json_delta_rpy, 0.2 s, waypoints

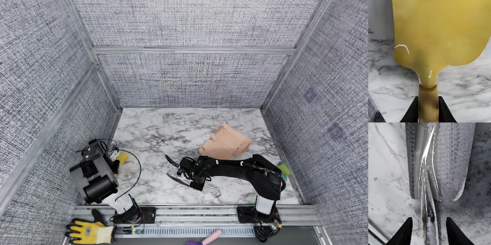R 143 -11 23, 1 0 -100, 94 -35 1, 45. L 208 456 34, -3 -2 -100, -4 -100 2, 24. Camera -126 64 882, 63 -1 -77, -1 -100 0

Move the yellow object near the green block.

{"right": {"position": {"x": 1.1, "y": -0.3, "z": -9.9}, "rotation": {"roll": -0.3, "pitch": 0.3, "yaw": 0.2}, "grip": 0.48}, "left": {"position": {"x": 9.9, "y": -43.1, "z": 55.0}, "rotation": {"roll": 0.7, "pitch": -0.9, "yaw": 0.2}, "grip": 0.00}}
